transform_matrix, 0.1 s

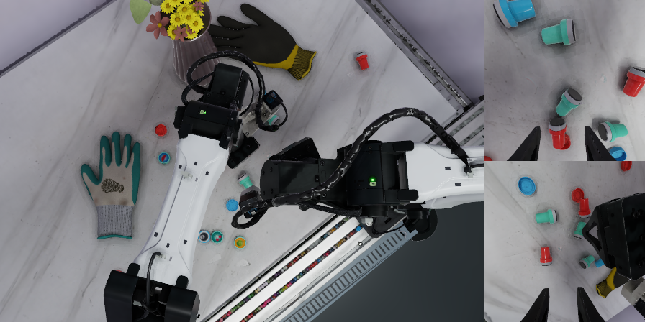R 186 -128 137, 41 6 -91, 91 -15 40, 30. L 290 -98 65, 0 -21 -98, -100 -2 1, 46. Camera 151 -5 773, 14 -11 -98, -61 -79 0
right matrix: 0.109 0.906 0.410 0.186 0.988 -0.145 0.058 -0.128 0.112 0.398 -0.910 0.137; gripper: 0.030
left matrix: 0.018 -1.000 -0.002 0.290 -0.978 -0.018 -0.210 -0.098 0.210 0.006 -0.978 0.065; gripper: 0.046

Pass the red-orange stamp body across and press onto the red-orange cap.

right matrix: 0.054 0.898 0.438 0.187 0.998 -0.056 -0.008 -0.137 0.017 0.437 -0.899 0.144
left matrix: 0.075 -0.997 0.034 0.299 -0.992 -0.078 -0.104 -0.078 0.106 -0.026 -0.994 0.055; gripper: 0.048
